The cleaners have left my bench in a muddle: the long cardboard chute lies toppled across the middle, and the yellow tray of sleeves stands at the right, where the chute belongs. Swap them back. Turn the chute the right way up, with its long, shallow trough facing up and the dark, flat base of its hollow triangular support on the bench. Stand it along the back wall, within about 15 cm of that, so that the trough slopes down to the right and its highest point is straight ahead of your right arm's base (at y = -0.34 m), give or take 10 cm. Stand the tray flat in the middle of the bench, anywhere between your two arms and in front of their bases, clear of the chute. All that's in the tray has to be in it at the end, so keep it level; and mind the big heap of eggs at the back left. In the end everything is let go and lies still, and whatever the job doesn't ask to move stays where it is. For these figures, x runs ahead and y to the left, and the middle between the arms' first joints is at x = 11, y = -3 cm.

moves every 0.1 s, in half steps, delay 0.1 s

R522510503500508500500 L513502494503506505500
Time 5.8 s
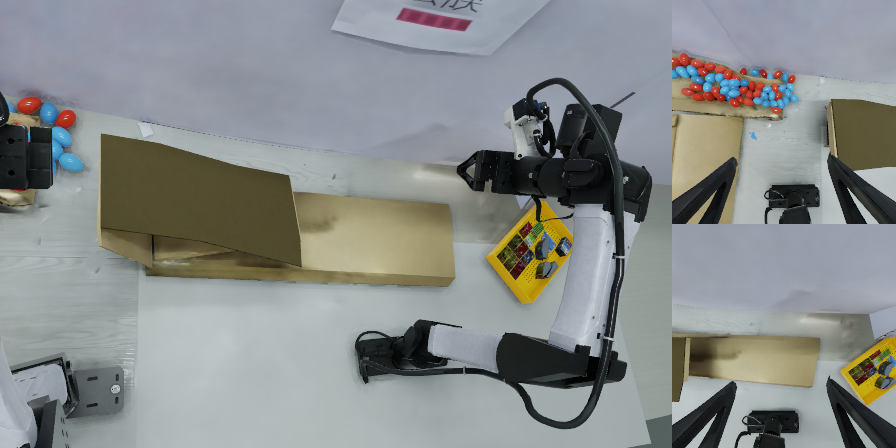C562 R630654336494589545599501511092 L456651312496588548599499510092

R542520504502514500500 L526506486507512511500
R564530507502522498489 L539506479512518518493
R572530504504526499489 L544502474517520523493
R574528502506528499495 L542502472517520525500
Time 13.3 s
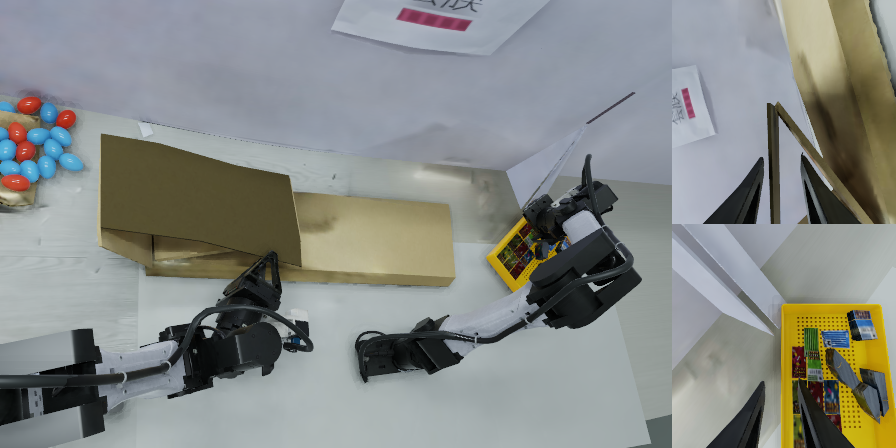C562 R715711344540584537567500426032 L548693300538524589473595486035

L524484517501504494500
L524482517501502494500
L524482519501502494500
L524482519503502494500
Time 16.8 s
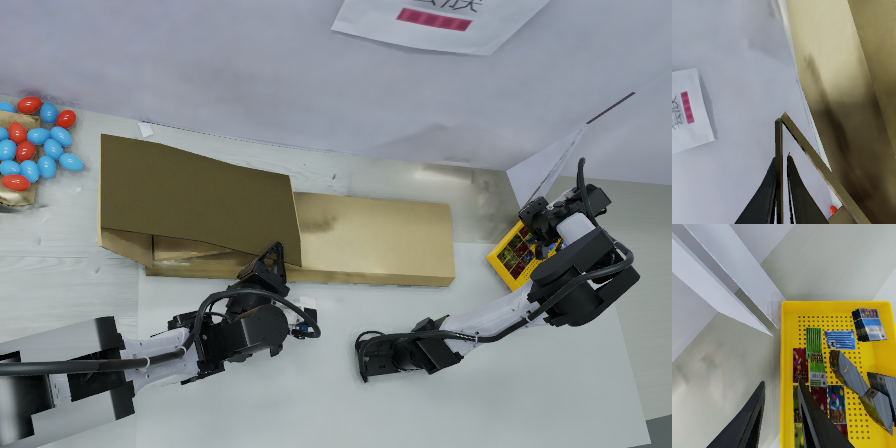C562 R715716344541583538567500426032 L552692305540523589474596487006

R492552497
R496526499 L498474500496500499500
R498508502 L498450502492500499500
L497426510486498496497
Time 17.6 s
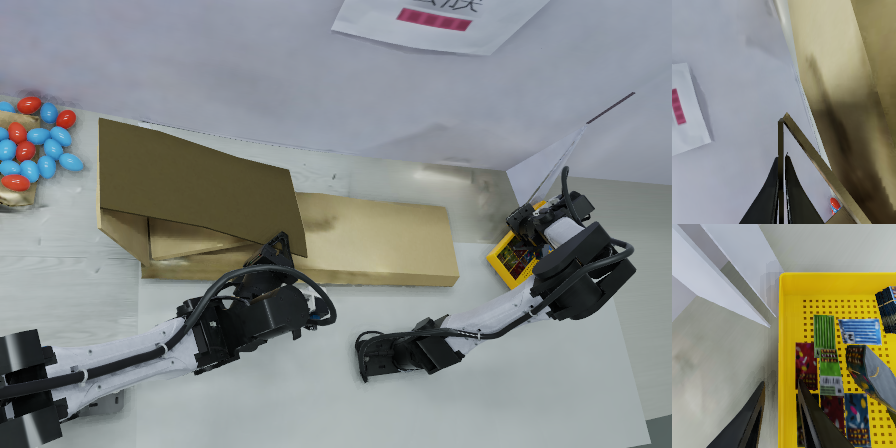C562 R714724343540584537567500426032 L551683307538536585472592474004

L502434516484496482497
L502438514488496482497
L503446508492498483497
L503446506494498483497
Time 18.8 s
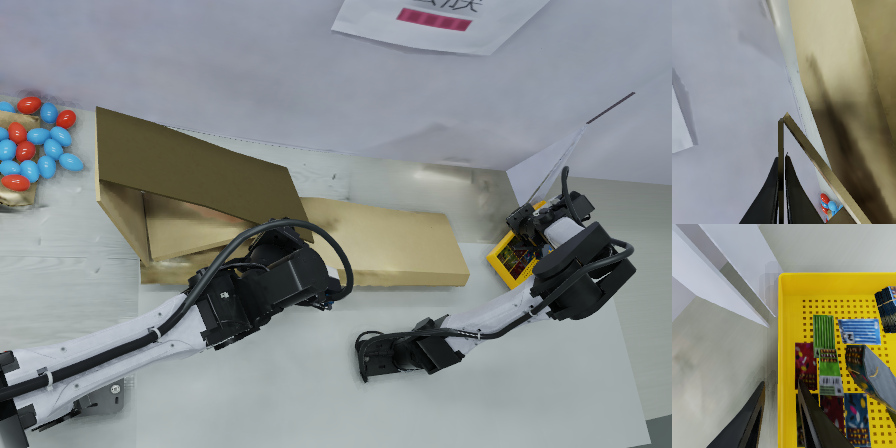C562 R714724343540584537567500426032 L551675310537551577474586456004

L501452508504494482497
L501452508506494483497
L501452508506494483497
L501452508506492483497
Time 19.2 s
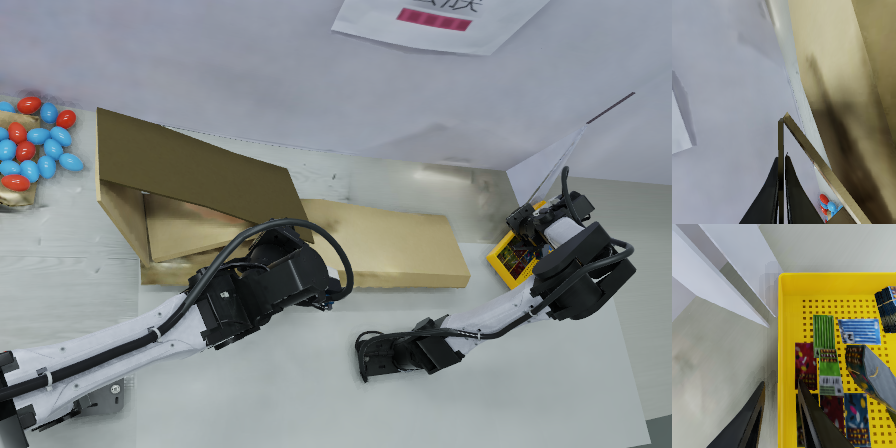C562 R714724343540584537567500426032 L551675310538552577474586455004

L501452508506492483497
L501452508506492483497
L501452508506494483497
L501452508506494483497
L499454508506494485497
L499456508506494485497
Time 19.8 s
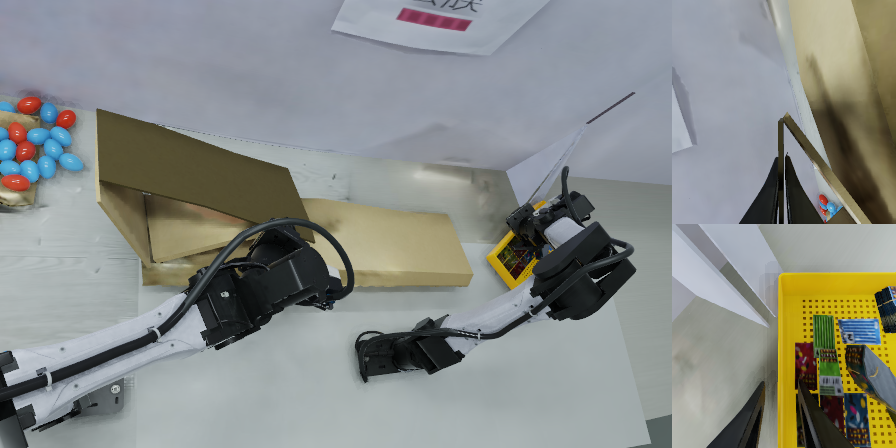C562 R714724343540584537567500426032 L551675310538551577475586455004

L499456508506494485497
L499456508506494487497
L499456508506494487497
L499456508506494487497
L497460508506494487497
L497462508506494489497
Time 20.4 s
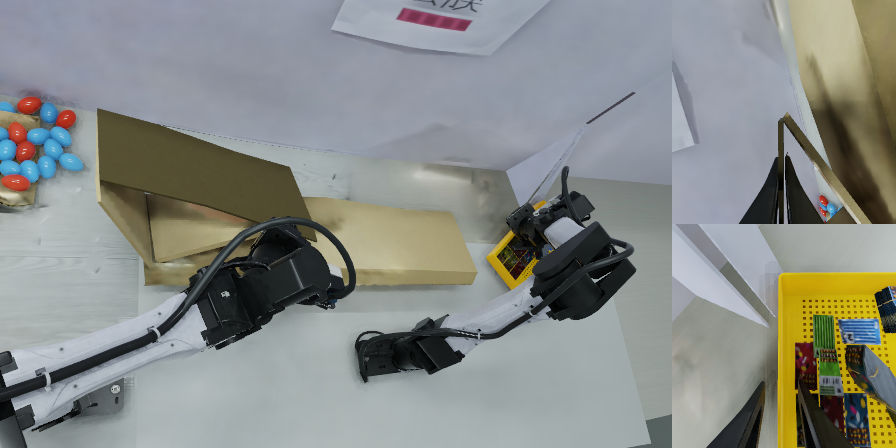C562 R714724343540584537567500426032 L552674310538551577476586455004

L497464508506494489497
L497462508506494489497
L497464508506494489497
L497464508506494489497
L497464508506494489497
L497464508506494489497
R502500500500500500474 L496458514498494486497
R502500500500500500474 L494456517492492485497
R502500500500500500485 L492454525478492483497
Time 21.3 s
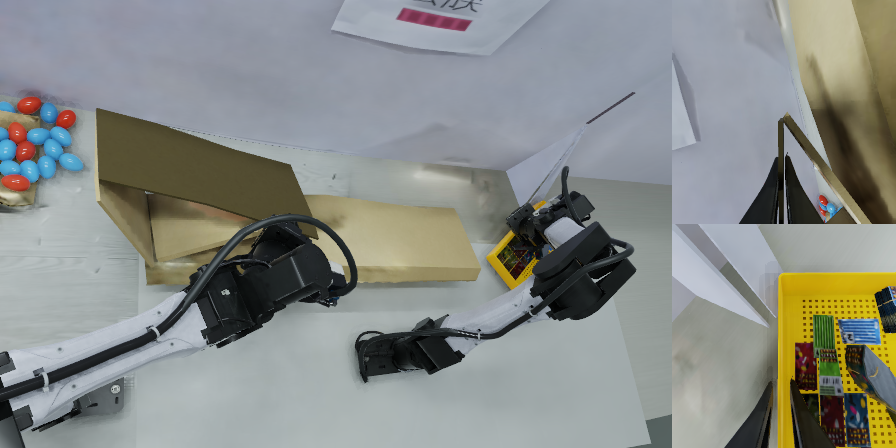C562 R714724343540584537567500426009 L551672311538551578479586454004

L496460528466494481497
R501478496 L502466531459496478497
R501456492 L512476530453498475497
R502428488 L514490526451500477497
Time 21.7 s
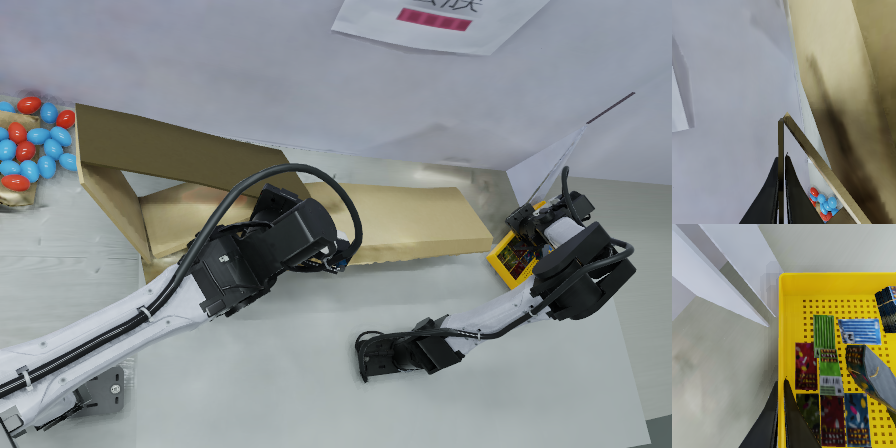C562 R714724343540584536567500426003 L547663317535560572488579440004

R506402487 L517500523451502477497
R515406496507498493498 L521506511462504481497
R522388505512498488498 L521512509462504481497
R518380501510496489498 L519518511456504482497
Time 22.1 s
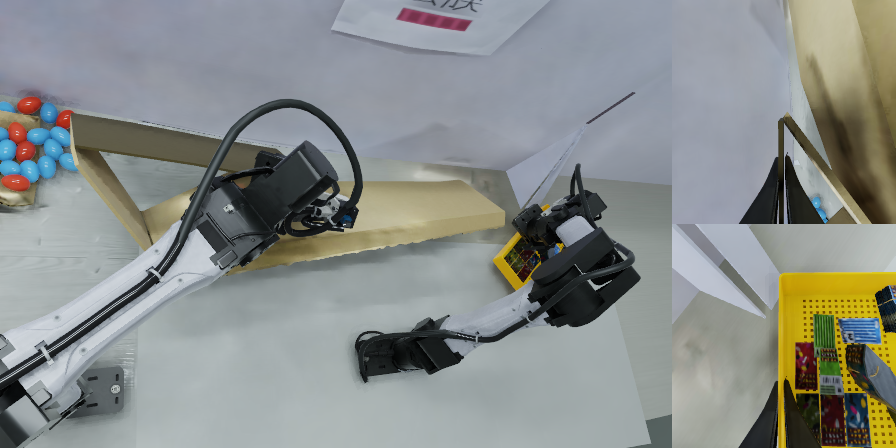C562 R713718339537587532566500425003 L545661323537570561497566425004

R514398500510496489498 L517518508464504485497
R518388501512496486498 L516522512462504485497
R513384496508494489498 L515524510456504482497
R510400497507494491498 L517522506462506485497
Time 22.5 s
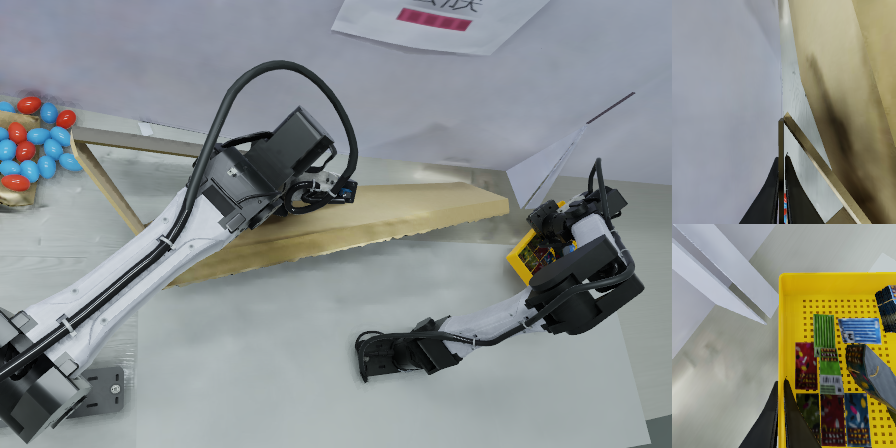C562 R713708337537587532565501424003 L544663327539578549502553415004

R516396502510494485498 L517532508460504482497
R510398499510494487498 L517540506454504481497
R506416497508494489498 L514554512446504478497
R510430501510494489498 L514564514443502478497
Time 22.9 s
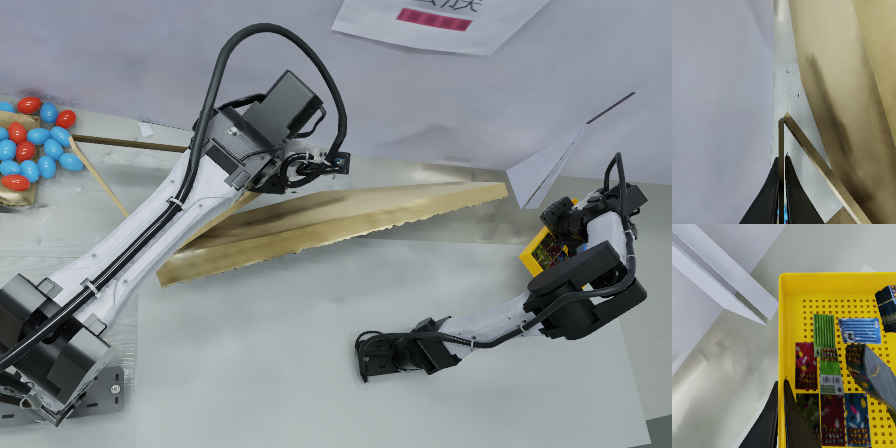C562 R714699336537587532565501424003 L543666332541584537507537407004

R508446503508494489498 L515570508441504478497
R503456505505494491498 L518570502441504476497
R503456505505496491498 L523546493455506476497
R503456505505496491498 L526542486463506477497
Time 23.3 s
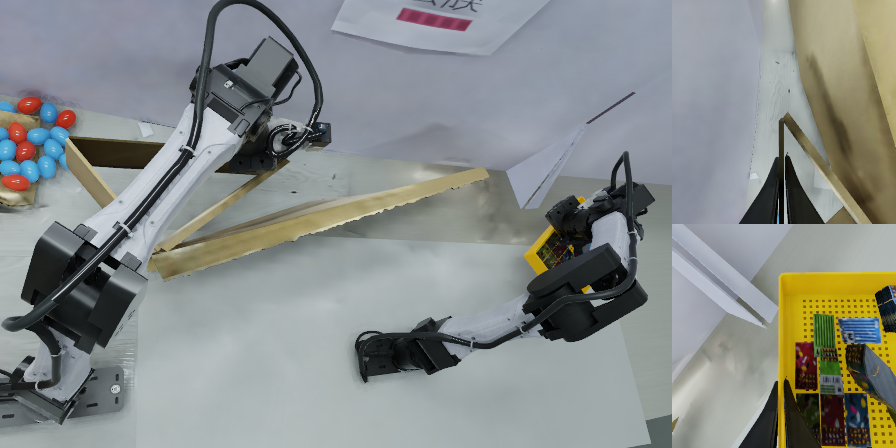C562 R715696336538586533565501424003 L540677338542589518513514402004

R503456505507494491498 L527538482467506479497
R503456506507494491498 L527540482467506479497
R503456505507494491498 L523544481466506481497
R503456505505496491498 L521536479470506484497
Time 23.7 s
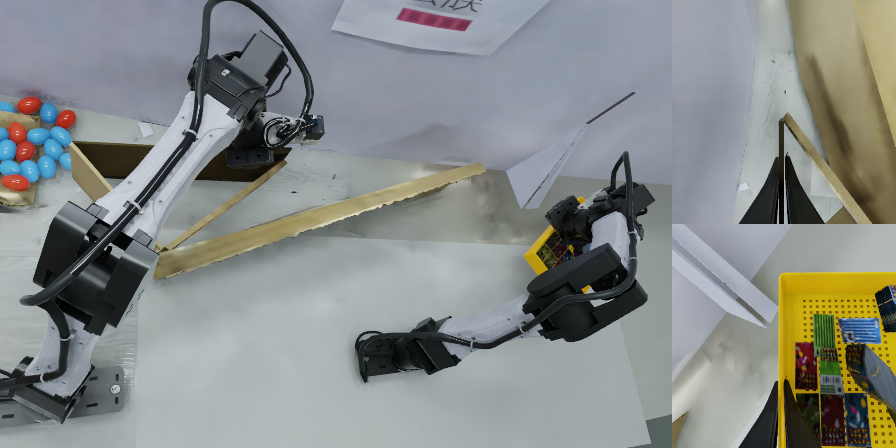C562 R715696336538587533565501424003 L540682340546588511514505401004

R503456505505496491498 L522528475474506484497
R503456505505494491498 L522526475478506487497
R503456506507494491498 L520530473478506487497
R503456506507494491498 L520536474476506486497
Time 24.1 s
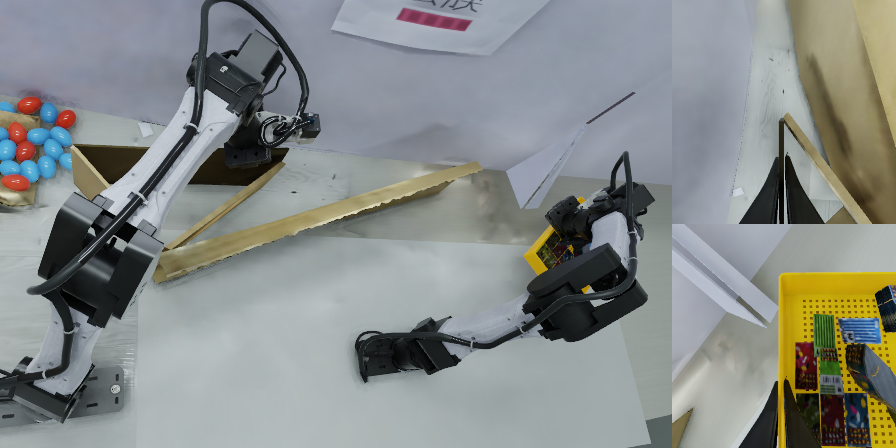C562 R715696336538587533565501424003 L540684341547588508515501401004

R503456505507494491498 L518542474475506488497
R503456505507496491498 L518546474475506488497
R503456505507496491498 L518542472477506489497
R503456505505496491498 L516538470477506491497
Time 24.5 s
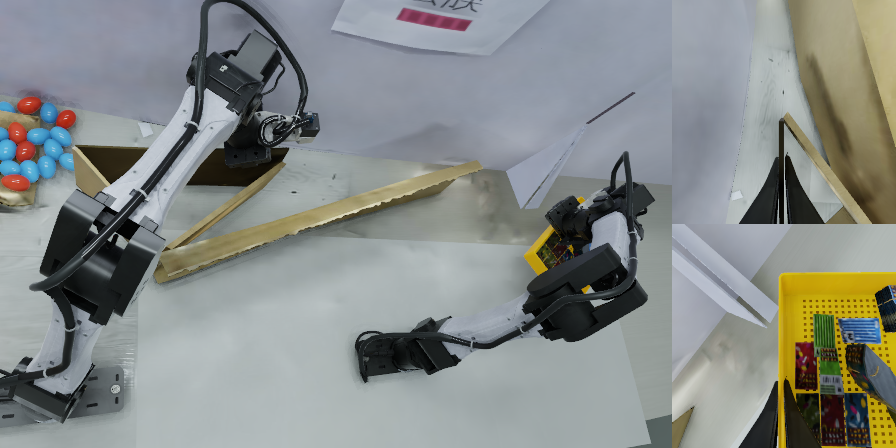C562 R715696336537587533565501424003 L541686341548588507515500401004

R503456505505496491498 L515538468477506491497
R503456505507496491498 L515536468477506491497
R503456506507494491498 L515536468475506490497
R503454506507494491498 L515536468477506491497
R503456506507494491498 L515536468477506491497
R505454505507496491498 L515536468477506491497
R505456505507496491498 L515536468477506491497
R505454505507496491498 L515536468477506491497
R505456505507496491498 L514530470479506491497
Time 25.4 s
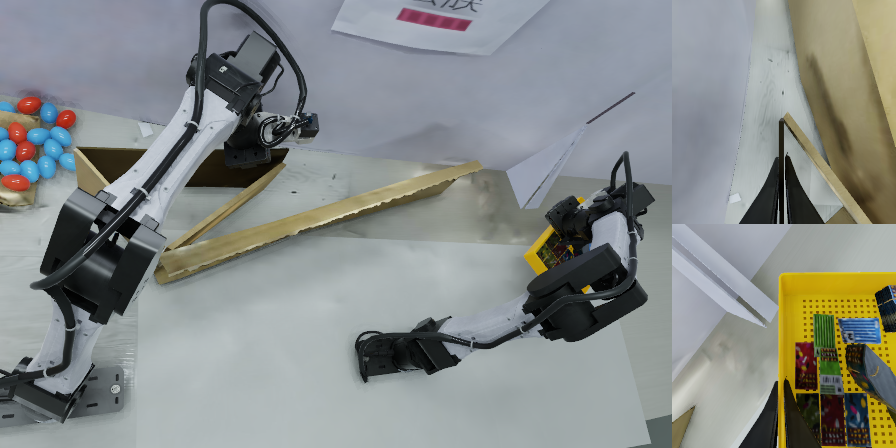C562 R715696336537587533565501424003 L541687341549587506514498401004

R505456505507496491498 L512522475483506494497
R505456505507496491498 L508512483490504497497
R505456505507496491498 L506506487494504497497
R505456505507496491498 L504504486494504497497
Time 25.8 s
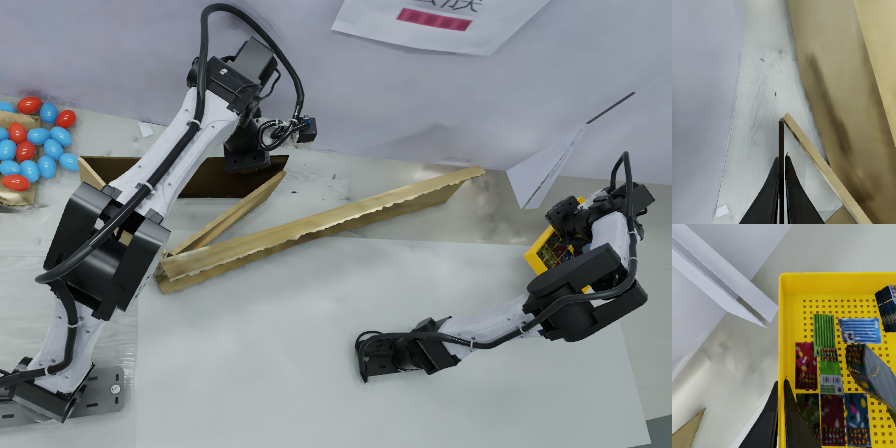C562 R715696336538587533565501424003 L542690339551586500513493401004

R503460505505496491498 L504504486494504497497
R502470502503496492498 L504504486494504497497
R500486500 L504504486494504497497
L504504488494502497497
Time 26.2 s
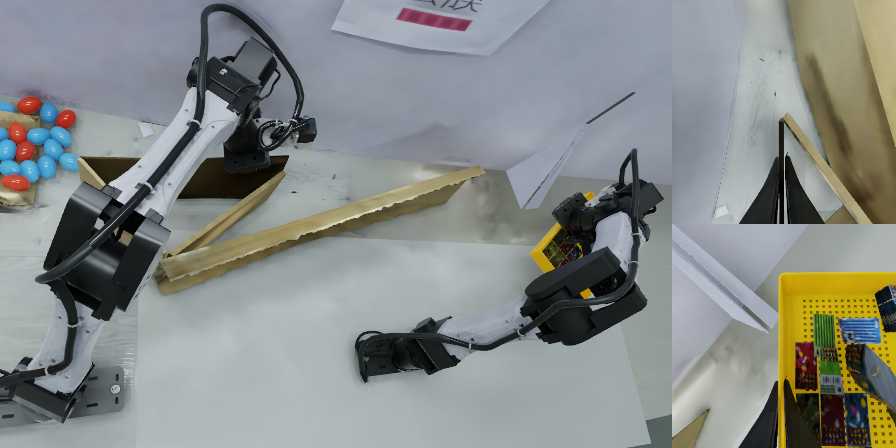C562 R716691337540584536566500425003 L542690339551586500513492401004

L504504488494502497497
L504502488494504497497
L504502488
L504502488
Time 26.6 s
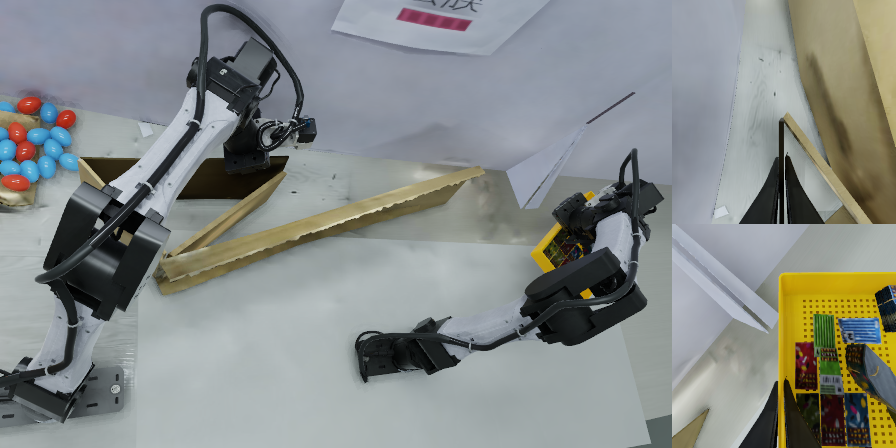C562 R716691337541584536567500425003 L542690339551586500513492401004

L504502488
L504502488
R487478490500492500498 L503506490
R476458481500484500498 L503510490
R469434473502476498498 L503510490496502499527
R467422473505472495498 L503510490496502499527
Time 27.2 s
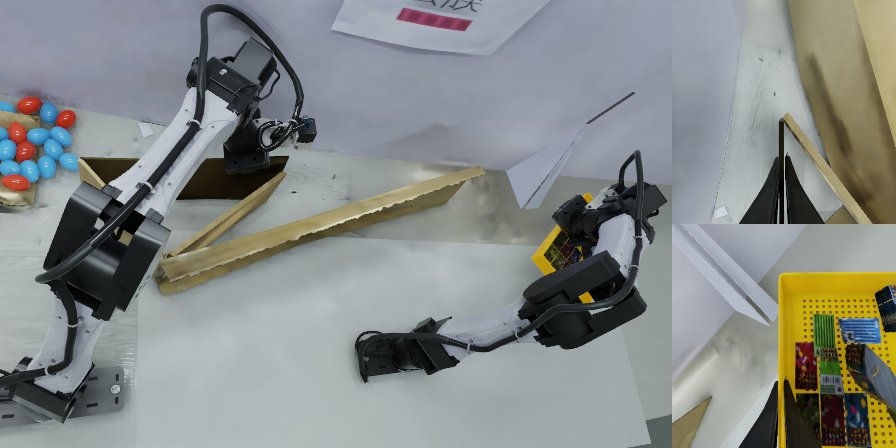C562 R712688334537586536570500428003 L542690339551586500513492401008

R463422475505468495498 L503508492496502499518
R472446486505472497498 L501510494
R465452487504470499498 L499510494498502502511
R456456484502468500498 L497512495499502504511
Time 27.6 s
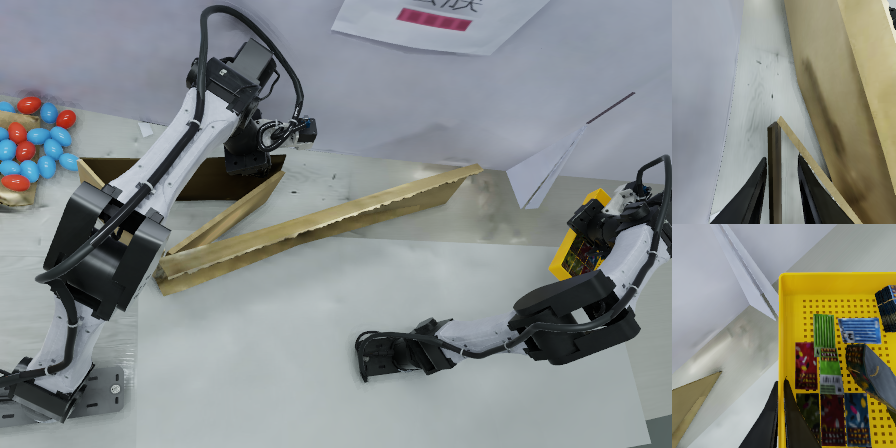C562 R707676328534584542578500438003 L543690338553585498513490401032

R446448478502464500498 L497512495499502504506
R463450491506470497498 L497512495
R443442488506462497498 L493486495
R416442478504454501498 L487462492
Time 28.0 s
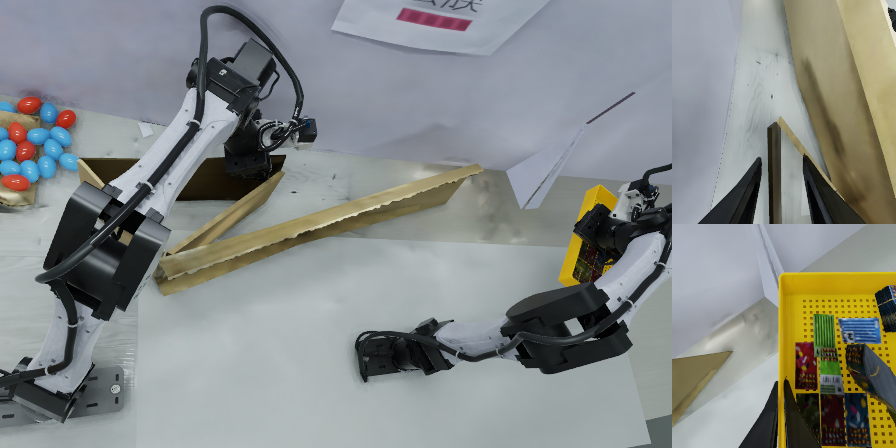C562 R699667323527585546586500450003 L543690338553585498513490401040

R406446479504452499498 L482432496502502502505
R415450490509454493498 L483414504506500501505
R420464497508458497498 L481412505508500501500
R439482502504466501498 L485440506506502501500
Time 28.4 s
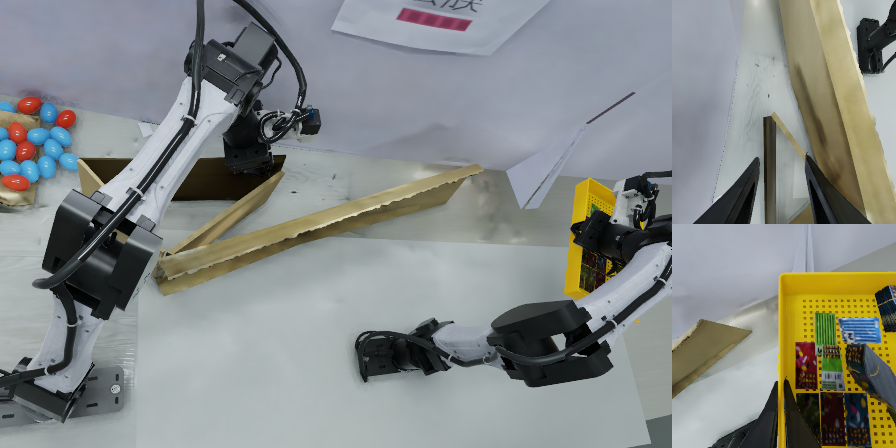C562 R684658317517584551595500468003 L541678336552585497514488402044

R441490506504468503498 L472462496504496503507
R428492506504468503498 L458474482501488506507
R413492504504464503498 L444466470501480506500
R428496506506470503498 L450460467503482506500
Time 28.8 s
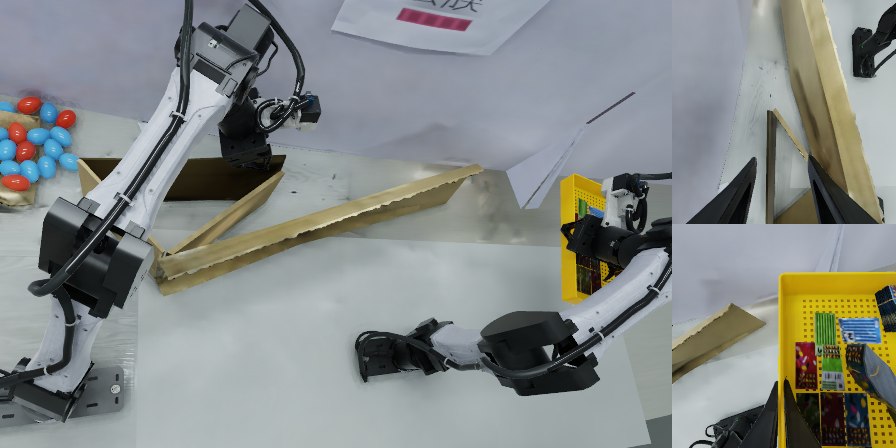C562 R674655315510584553598499482003 L538672335553585498517487402050

R428508506503472506498 L444462464507478507508
R422520507499472510498 L439480461505474509508
R408526505496468514498 L429490460505468511500
R426522506498476512498 L440490469505472511500
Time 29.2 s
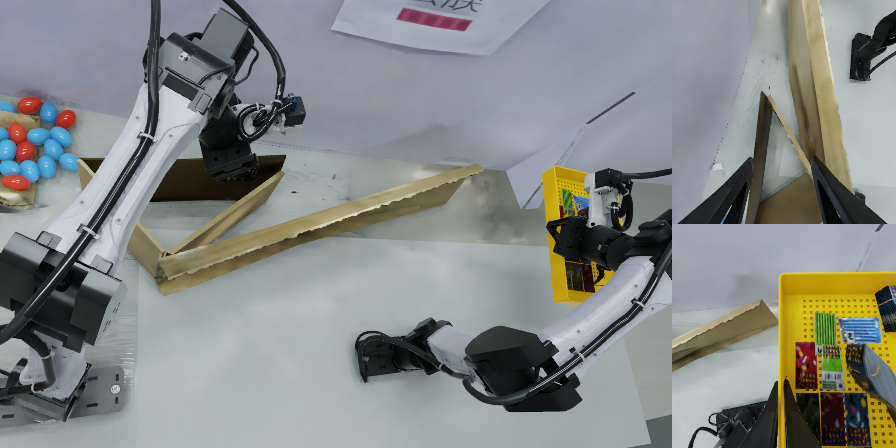C562 R662652314505583556600497496003 L530667329553585504528488405057

R427520504499476510498 L442490470505470511507
R421524503496474512498 L438494467502468512507
R409524501494472513498 L429496462502466512500
R431524502494478513498 L439492471505472511500
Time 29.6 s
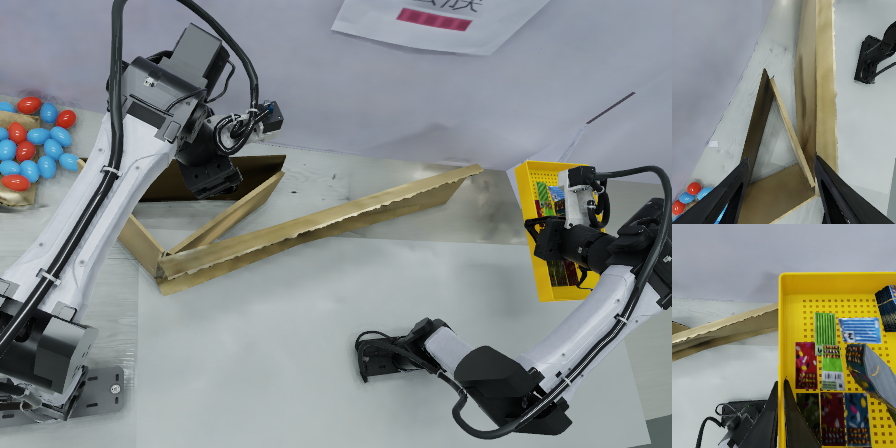C562 R649651314497582557599496512003 L522666322550586512541488410063

R434524499492480513498 L439492471505472511507
R428528496490478513498 L438496469505468511507
R415528490490476511498 L428498464502464512500
R437526491490484511498 L441494472505472511500
